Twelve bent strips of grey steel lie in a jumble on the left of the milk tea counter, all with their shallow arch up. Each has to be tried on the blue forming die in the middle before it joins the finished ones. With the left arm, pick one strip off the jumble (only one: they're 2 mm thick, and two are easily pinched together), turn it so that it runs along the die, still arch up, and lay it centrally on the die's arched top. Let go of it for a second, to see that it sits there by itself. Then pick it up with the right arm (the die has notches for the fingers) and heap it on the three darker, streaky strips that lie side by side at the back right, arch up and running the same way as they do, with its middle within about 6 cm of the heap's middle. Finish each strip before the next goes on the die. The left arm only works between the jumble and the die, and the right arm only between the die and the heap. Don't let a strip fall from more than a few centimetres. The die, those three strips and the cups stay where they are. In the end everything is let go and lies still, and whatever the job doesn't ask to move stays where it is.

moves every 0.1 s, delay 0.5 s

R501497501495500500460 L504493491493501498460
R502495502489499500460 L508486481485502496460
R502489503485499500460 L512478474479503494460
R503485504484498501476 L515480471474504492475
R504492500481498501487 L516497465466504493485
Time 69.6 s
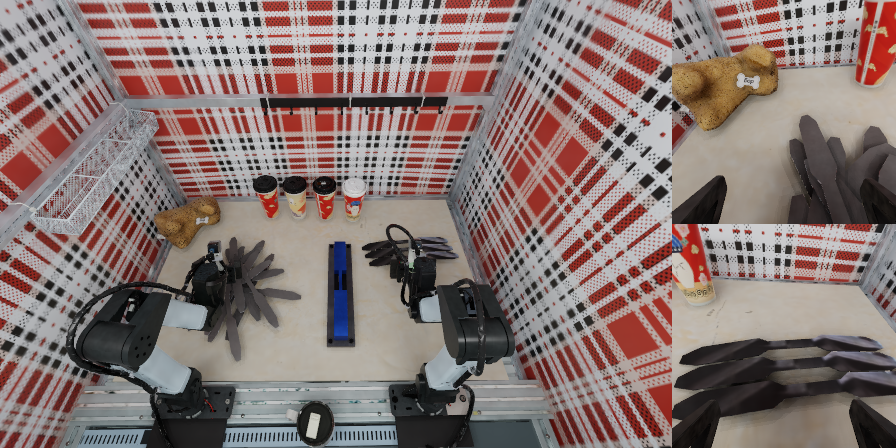C550 R556699383504537593600494498093 L401695379477528593597516519092

R504501496478498501500 L515511458461504493500
R502503493477498501500 L515512454460504493500
R502499493477498501500 L513506453463504493500
R503496493478498501500 L512501455467503494500
R503496494478498501500 L511499458471503494500
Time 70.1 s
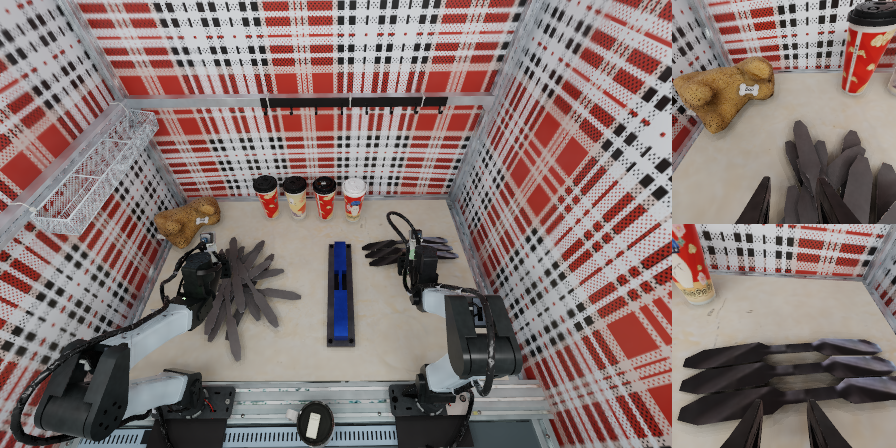C550 R557694386503549587600494500031 L404680374482541590598511514029

R503500492477498501500 L509499463475502495500
R502504491475497501500 L508500468478502496500
R503504489475497501500 L507501473481501497500
R503501490476498501500 L507499476484501497500
R503500489476498501500 L505497480488501497500
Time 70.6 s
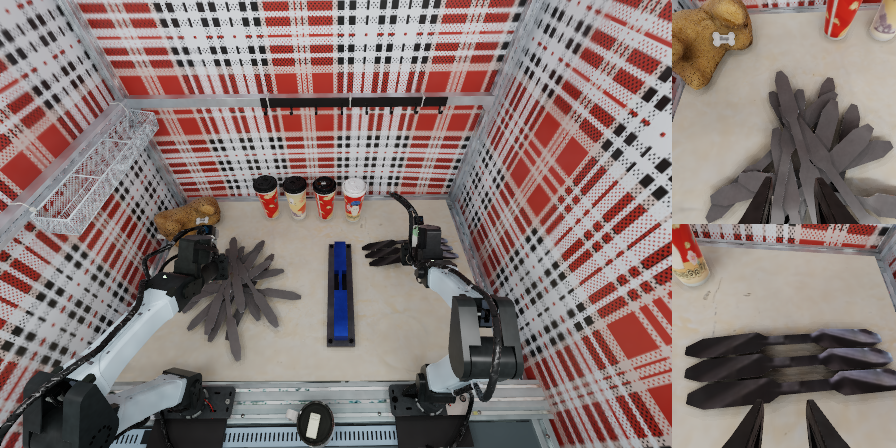C550 R558690387501567574600495503031 L410677363492572569600507505029

R502500488476498501500 L504496483490501497500
R503499487476498501500 L504496485491500497500
R503499486476498501500 L504495487491500498500
R503498486476498502500 L504494488492500498500
R503498485476498502500 L504494488492500498500
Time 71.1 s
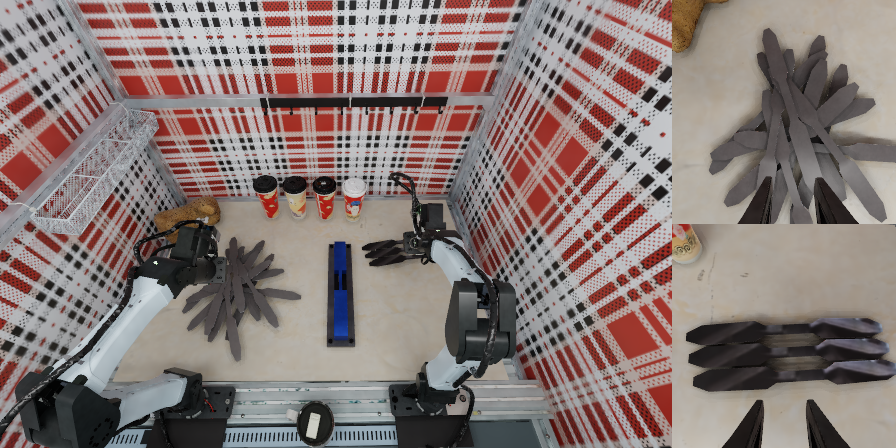C550 R559688389500583555600496506031 L413675355497584554600503501029

R502500484481498502500 L503495490494500498500
R500503482486499501500 L503497492495500499500
R499504481490499501500 L502498494497500499500
R499503487493499501500 L501498496
R500501492496499501500 L501497497
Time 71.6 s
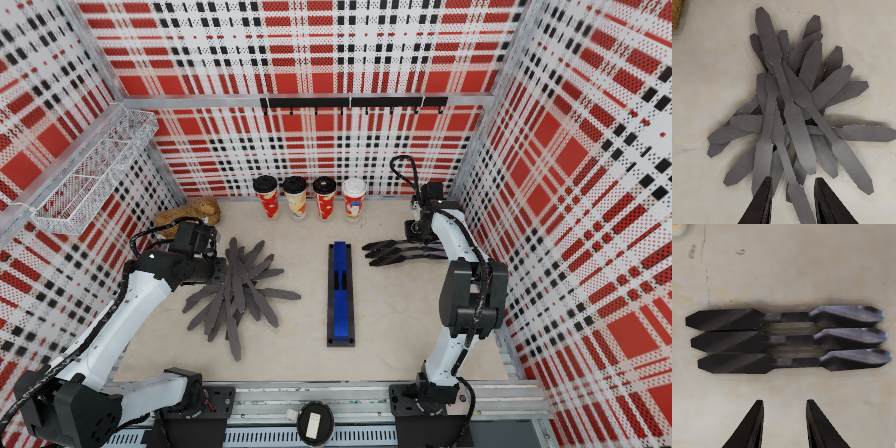C550 R560684391499594535600498509031 L414673351499589546600501500029

R500500494497500501500 L501497497
R500500497 L500497498
L500498499
hold
hold
